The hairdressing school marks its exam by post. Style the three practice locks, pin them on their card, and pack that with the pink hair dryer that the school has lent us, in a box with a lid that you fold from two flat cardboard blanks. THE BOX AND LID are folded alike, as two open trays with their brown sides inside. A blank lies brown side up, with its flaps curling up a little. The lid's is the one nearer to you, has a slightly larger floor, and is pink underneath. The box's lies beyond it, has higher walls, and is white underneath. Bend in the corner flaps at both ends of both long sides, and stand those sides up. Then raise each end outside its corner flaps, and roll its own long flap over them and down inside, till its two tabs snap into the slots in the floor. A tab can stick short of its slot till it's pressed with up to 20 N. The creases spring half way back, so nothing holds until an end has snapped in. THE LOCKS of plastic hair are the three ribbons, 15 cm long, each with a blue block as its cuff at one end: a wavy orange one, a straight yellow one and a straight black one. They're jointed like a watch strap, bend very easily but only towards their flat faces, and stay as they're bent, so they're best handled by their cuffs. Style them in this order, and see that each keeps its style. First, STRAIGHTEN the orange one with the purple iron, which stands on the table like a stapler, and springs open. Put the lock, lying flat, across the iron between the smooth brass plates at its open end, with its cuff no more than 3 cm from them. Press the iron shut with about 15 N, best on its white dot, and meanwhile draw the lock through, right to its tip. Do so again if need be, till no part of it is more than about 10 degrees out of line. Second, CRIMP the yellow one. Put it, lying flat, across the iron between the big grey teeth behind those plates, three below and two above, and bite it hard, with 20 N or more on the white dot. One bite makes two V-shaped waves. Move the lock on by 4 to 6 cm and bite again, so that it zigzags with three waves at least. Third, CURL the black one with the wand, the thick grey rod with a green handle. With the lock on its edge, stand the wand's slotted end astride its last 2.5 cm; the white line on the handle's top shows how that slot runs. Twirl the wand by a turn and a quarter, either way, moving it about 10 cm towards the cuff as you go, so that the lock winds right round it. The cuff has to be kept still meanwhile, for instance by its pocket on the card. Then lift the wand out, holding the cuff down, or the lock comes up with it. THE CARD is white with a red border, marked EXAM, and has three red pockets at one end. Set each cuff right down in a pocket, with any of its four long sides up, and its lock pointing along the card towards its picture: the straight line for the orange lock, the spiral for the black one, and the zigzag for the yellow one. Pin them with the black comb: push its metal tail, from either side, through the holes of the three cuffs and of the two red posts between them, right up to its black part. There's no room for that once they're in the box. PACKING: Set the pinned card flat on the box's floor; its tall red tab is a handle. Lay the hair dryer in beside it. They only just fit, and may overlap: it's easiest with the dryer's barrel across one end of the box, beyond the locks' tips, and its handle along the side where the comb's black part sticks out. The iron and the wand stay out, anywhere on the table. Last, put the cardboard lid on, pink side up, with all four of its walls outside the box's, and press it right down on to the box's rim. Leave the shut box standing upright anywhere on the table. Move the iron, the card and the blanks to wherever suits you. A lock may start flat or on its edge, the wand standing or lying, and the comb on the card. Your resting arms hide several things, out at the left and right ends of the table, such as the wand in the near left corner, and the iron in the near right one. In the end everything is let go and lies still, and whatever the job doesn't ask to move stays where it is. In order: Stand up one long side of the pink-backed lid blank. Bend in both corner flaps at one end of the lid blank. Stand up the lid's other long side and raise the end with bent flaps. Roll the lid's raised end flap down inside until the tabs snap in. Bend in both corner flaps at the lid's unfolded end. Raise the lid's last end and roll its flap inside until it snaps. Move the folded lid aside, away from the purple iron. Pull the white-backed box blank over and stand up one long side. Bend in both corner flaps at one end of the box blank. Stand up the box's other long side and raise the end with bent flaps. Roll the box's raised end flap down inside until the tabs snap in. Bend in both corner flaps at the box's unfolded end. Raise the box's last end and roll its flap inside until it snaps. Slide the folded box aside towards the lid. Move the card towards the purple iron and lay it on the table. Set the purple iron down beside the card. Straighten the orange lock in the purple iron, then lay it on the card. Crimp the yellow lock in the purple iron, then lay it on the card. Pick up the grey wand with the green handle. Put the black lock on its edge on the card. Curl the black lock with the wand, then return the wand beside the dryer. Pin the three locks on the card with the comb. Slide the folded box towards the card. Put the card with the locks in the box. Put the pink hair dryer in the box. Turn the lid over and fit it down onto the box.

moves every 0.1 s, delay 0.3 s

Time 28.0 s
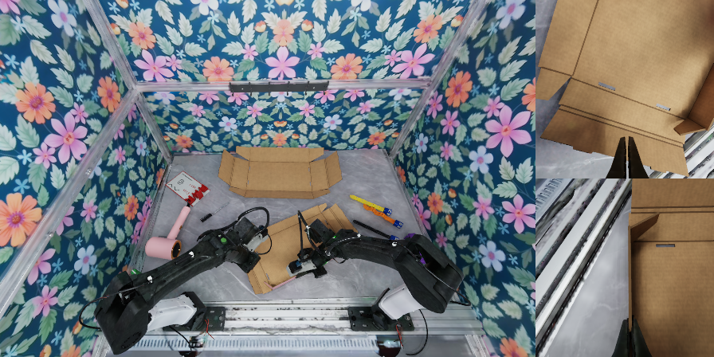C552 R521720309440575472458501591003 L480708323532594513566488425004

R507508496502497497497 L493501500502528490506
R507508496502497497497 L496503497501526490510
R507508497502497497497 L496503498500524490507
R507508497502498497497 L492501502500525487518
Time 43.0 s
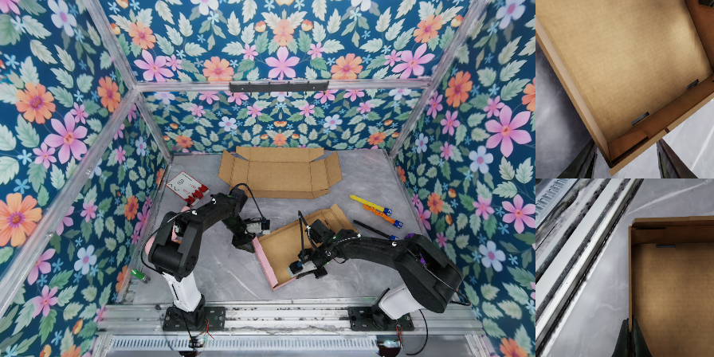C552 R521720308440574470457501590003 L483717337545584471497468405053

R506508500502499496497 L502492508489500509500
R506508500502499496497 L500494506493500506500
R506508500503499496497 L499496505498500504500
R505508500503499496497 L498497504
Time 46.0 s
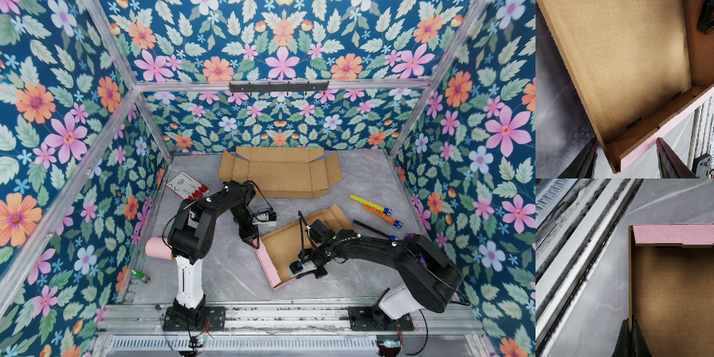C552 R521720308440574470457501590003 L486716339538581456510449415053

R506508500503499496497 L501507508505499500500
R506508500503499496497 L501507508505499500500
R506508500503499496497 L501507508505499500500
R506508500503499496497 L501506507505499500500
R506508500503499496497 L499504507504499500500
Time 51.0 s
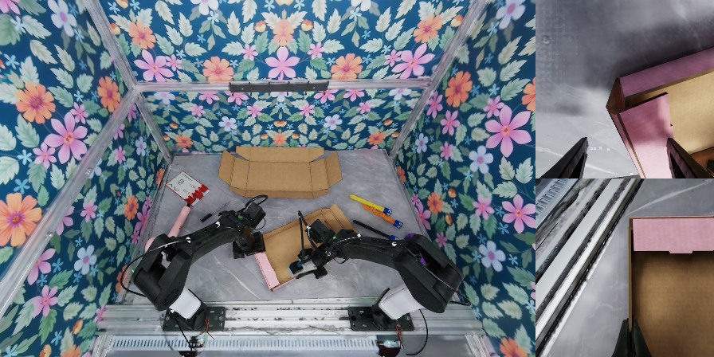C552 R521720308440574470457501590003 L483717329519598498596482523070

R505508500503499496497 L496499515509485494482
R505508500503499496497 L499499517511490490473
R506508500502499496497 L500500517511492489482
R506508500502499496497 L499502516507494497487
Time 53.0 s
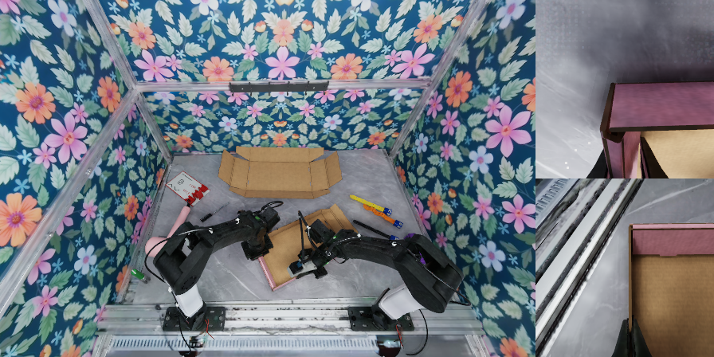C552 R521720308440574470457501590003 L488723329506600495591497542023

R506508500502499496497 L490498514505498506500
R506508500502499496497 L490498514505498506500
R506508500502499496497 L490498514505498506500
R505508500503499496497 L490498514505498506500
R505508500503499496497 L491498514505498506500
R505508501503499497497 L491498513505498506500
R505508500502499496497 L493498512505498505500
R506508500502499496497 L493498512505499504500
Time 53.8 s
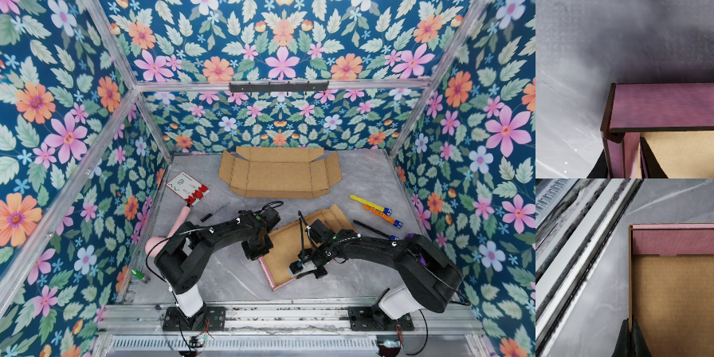C552 R521720308440574470457501590003 L487723329504600495591498542022

R506508500502499496497 L493498511505499504500
R505508500503499496497 L494498511505499504500
R505508500503499496497 L494498511505499504500
R506508500503499496497 L493498511505499504500
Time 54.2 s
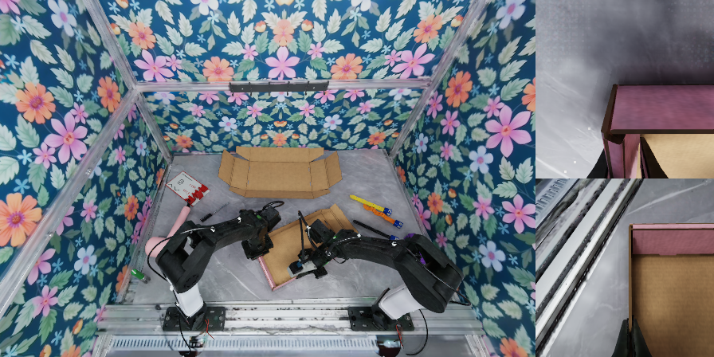C552 R521720309440574470457501590003 L487724329503600494591500542022

R506508500502499496497 L494498511505499503500
R506508500502499496497 L494498511505499503500
R505508500502499496497 L494498511505499503500
R506508500503499496497 L494498511505499503500
R506508500503499496497 L494498511505499503500
R506508500502499496497 L495498510505499503500
R506508500502499496497 L496498509504499502500
R506508500502499496497 L497498506503499501500
R506508499502499496497 L498499504
R506508500502499496497 L500499502
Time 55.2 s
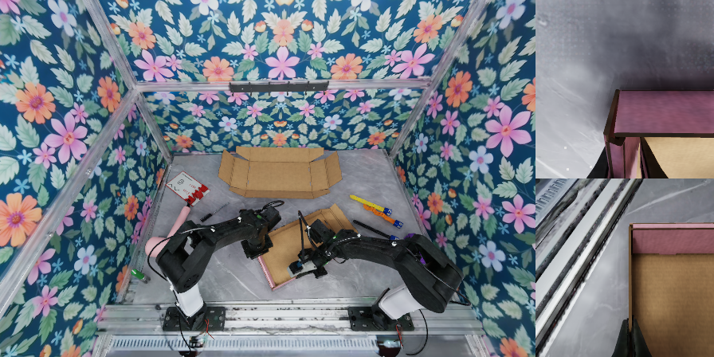C552 R521720309440574471457500590003 L486723331500600498591501542022

R506508499502499496497
R506508499502499496497
R506508499502499496497
R506508499502499496497 L501499498
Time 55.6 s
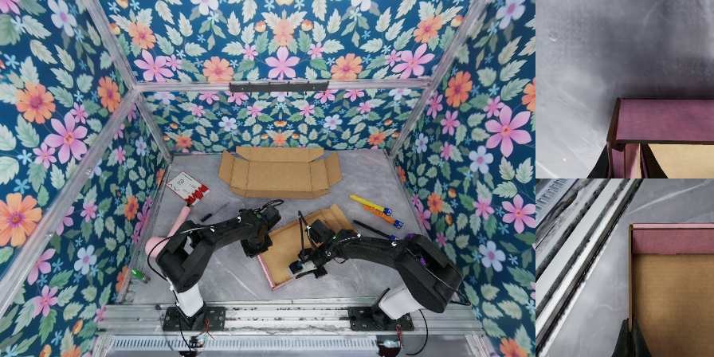C552 R521720309440574471457500590003 L485723333499600500590501543022

R506508499502499496497 L501499498
R506508500502499496497 L501499498
R506508500502499496497 L501499498
R506508499502499496497 L501499498
R506508499502499496497 L501499498
R506508499502499496497 L499500498499500499488
R506508499502499496497 L497500498499500499488
R506508500502499496497 L498500498499500499482
R506508499502499496497 L499500498499501499486
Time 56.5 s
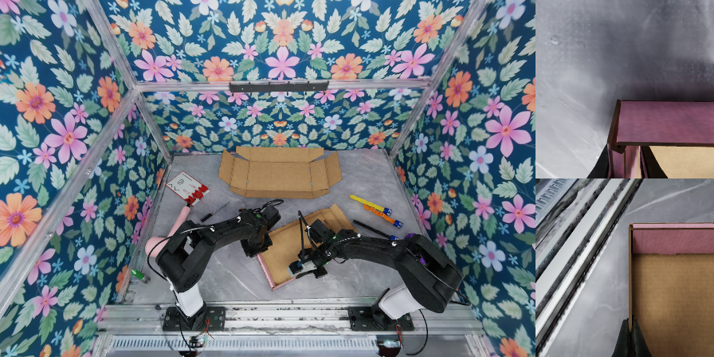C552 R521720309440574471457500590003 L485723333499600500590501543018

R506508499502499496497 L500500499500502499490
R506508499502499496497 L500500499500502499490
R506508499502499496497 L500500499500502499490
R506508499502499496497
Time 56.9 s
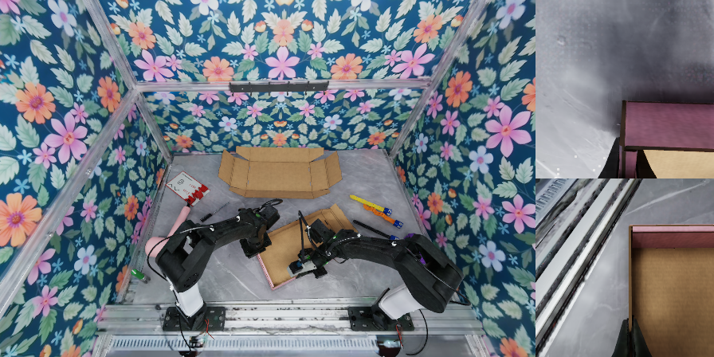C552 R521720309440574471457500590003 L485723333499600499590501544011

R506508499502499496497
R506508499502499496497
R506508499502499496497
R506508499502499496497
R506508499502499496497
R506508499502499496497
R506508499502499496497
R506508499502499496497
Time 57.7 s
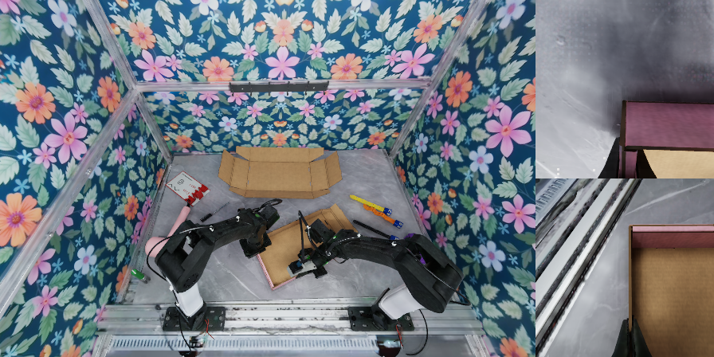C552 R521720309440574471457500590003 L485723333500600500590501544011

R506508499502499496497
R506508499502499496497
R506508499502499496497
R506508499502499496497
R506508499502499496497
R506508499502499496497
R506506499502499496514
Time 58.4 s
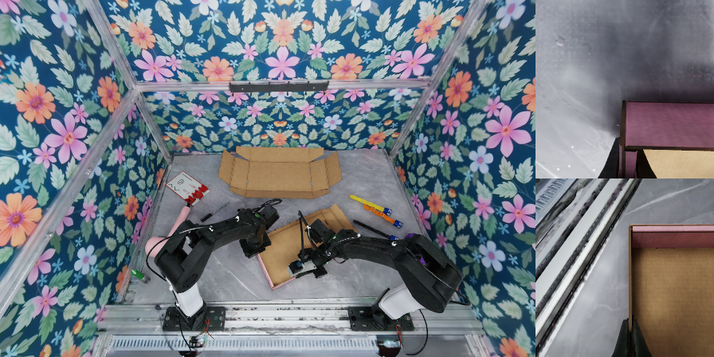C552 R521720309439574471457500590003 L484723333500600500590500544011

R506504499502499496509
R506502499502499496518
R502494500502499499510 L499500498499497500490
R506479504503499501507 L499500499499496500490
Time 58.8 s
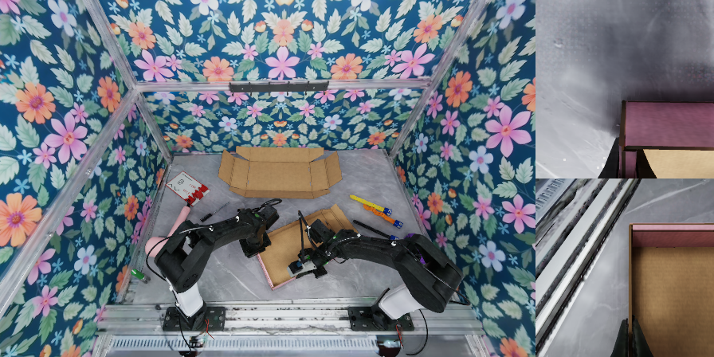C552 R522722309442576471457502590014 L485723333500600500591500541011

R512465509503499502500 L499500498499496500490
R512461511503499503500 L500500498499496500490
R515455515503503502500 L500500498499496500490
R519456511500506499500 L500500498499496500490
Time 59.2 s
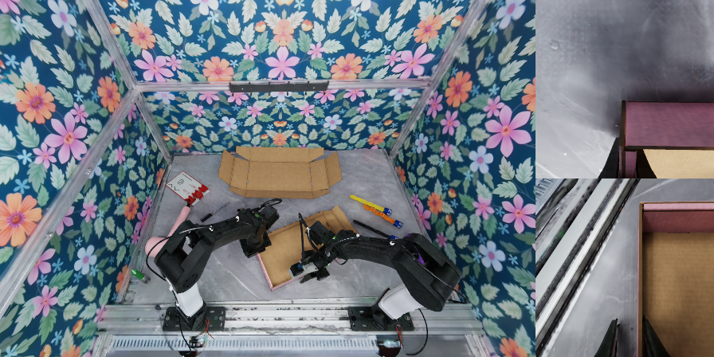C552 R525722308445578470457505590023 L485723333500600500591500540011

R519463507498510497500 L499500498499496500490
R515470505498512496500 L499500498499496500490
R513480503497515494496 L499492499500496500490
R512484505496519493500 L499483499500496500490
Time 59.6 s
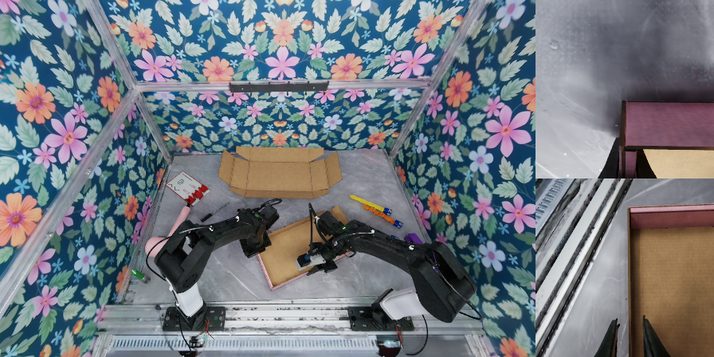C552 R531711313444579475464504593023 L485723333500600500591500540011

R513485508496523492495 L496478502500497500490
R513486508496525491500 L494476506500498501490
R514487507495527490500 L488482515501502500490
R514488507495527490500 L483487522501504500490
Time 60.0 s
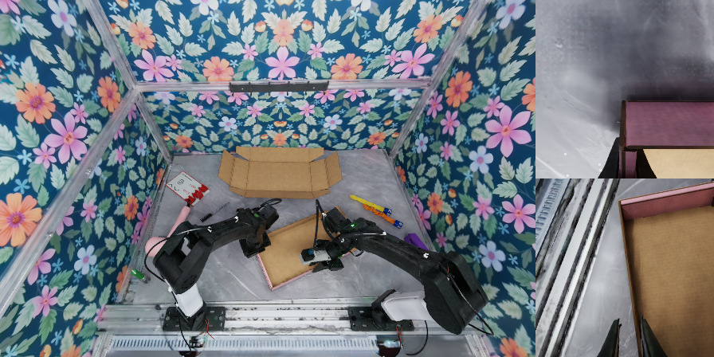C552 R535709313446582479477510597019 L484721332500600499592500540011

R515489507495528490495 L477492525501507500490
R516490508495528490495 L478493527501508500490
R516490508496529490495 L479494528501510499490
R516489508496529490500 L480495528501511499490
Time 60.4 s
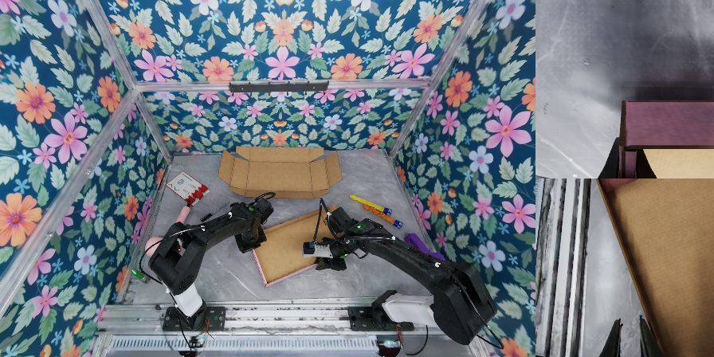C552 R539708315452587487506518598014 L477718338499600499593501536011

R515488509496528491500 L479497528501511500490
R515488509497528491500 L479500527500511500490
R514487511497528491500 L479502526499511500490
R513484512499528491500 L479502526499511500490
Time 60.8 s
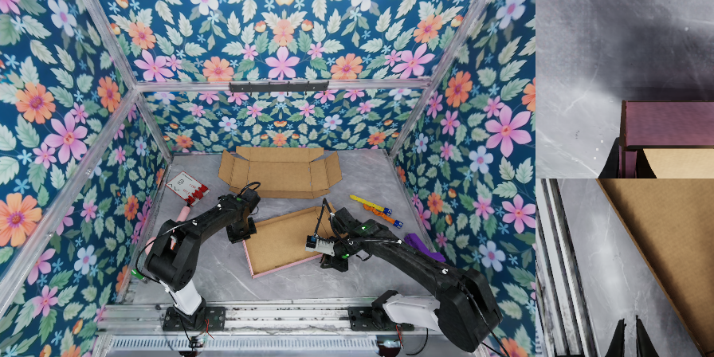C552 R545708315461592491532523592011 L469716346500600501596500526011

R508483512501521494500 L487502519499508500490
R508483512501520495500 L490502518499507500490
R508484511501519495500 L491503516499506500490
R507484511502518496500 L491504516499505500490
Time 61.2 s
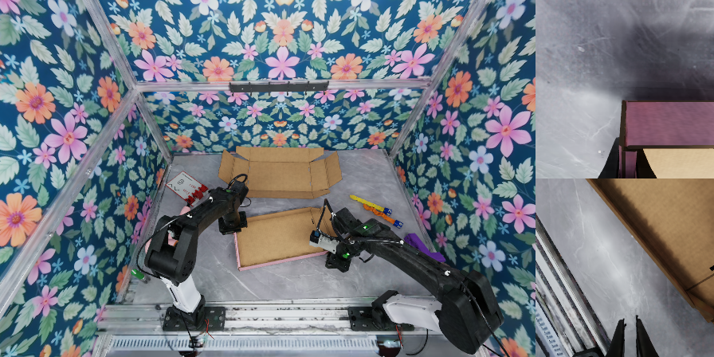C552 R549708316469595493554523581011 L461716352500600501599500517011

R508485510502518495495 L493508513
R507485510502518496495 L497511510
R507485510502517496500 L501513508
R505485511502515497500 L502513508
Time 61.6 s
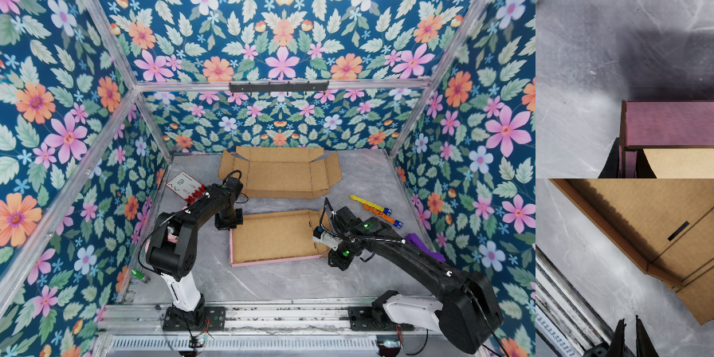C552 R551708317475597494566522572007 L458717355499600500599501510011

R506486511502516496496 L502511507
R507486511501517496500 L501510505
R508487510501518495500 L501509503499497499490
R506487509502514497500 L500509502499497499490
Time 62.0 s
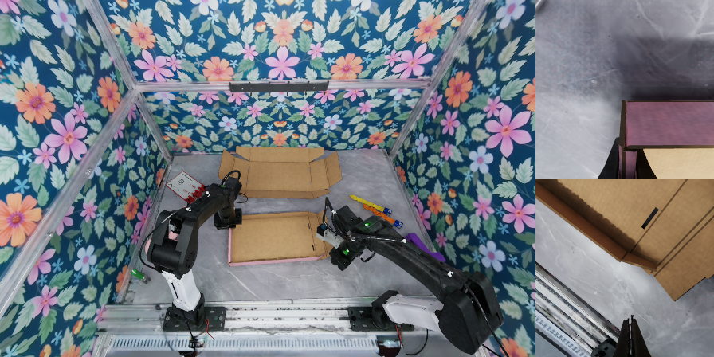C552 R553707318480598495576519562000 L459718356500600501600500508011

R503488508503509498500 L500509502499497499490
R501488508503506500500 L501508502499497499490
R499488509504504501500 L501507503499496499490
R498487509504503501500 L502507503499496499490
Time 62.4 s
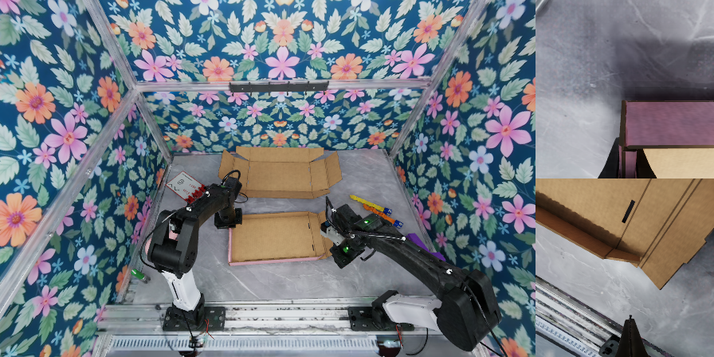C552 R556707318484599495584516552000 L458719356500600501600500507011

R498487508505502502500 L502507502499496499490
R498487508505502502500 L502507502499496499490
R498488508505502502500 L502507502499496499490
R498488508505502502500 L501507502498496499490
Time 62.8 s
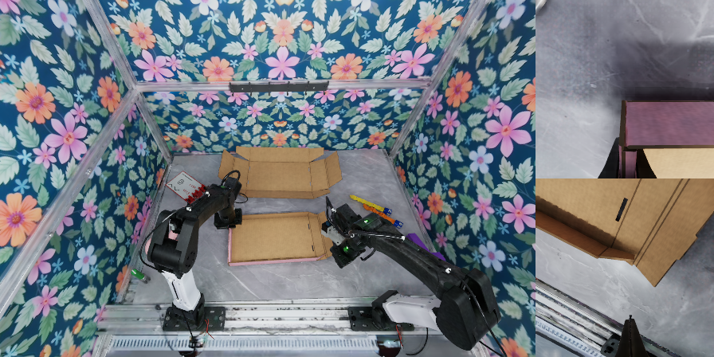C552 R556707318485599494585516550000 L458719356500600501600500507011

R498487508505502502500 L501507502498496499490
R498487508505502502500 L501506502499496499490
R498488508505502502500 L501504502499496499490
R498488508505502502500 L502504502499497499490
R498488508505502502500 L502504502499497500490
R498488508505502502500 L501504502499496500490
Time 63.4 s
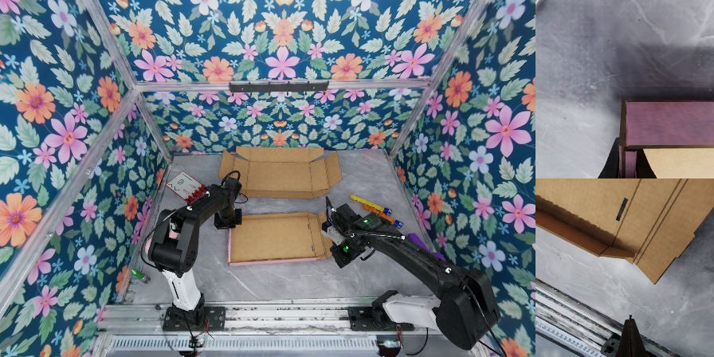C552 R556707318485599494585516550000 L458719356500600501600500507011

R498488508505502502500 L501504502499496499490
R498488507505501502500 L502504502499496499490
R499491505504501501500 L502504502499497499490
R500494503 L502504502499497499490
R500497501 L502504502499496499490
R500498501 L502504502499496499490
R500498501 L502504502499496499490
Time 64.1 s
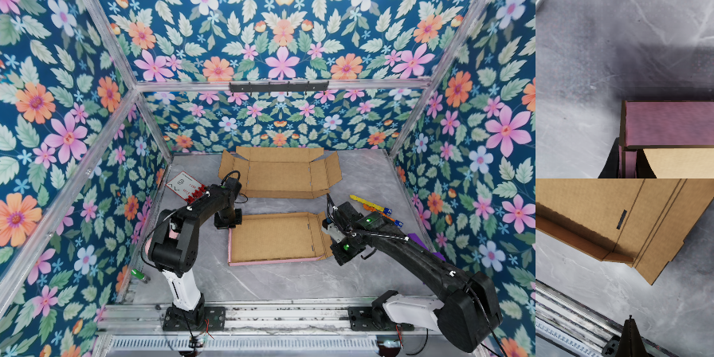C552 R556704320484599498586515549000 L458719356500600501600500507011

R499498501 L501504502499497500490
L501504502499497500490
R499498501 L501503502500497500490
R499498501 L502501503500497499490
L502501503500497499490
